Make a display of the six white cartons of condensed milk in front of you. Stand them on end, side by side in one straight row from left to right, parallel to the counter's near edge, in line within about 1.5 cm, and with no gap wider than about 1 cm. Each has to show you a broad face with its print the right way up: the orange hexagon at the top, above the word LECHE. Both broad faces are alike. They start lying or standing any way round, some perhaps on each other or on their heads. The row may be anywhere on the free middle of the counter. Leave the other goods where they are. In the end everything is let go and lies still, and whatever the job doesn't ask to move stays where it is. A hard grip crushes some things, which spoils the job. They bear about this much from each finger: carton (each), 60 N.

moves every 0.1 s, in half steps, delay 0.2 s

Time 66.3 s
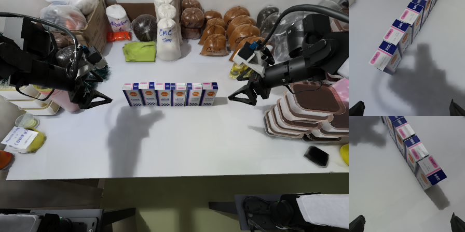C560 R548590331441574531548502588090 L444590329558575533548502412091

done
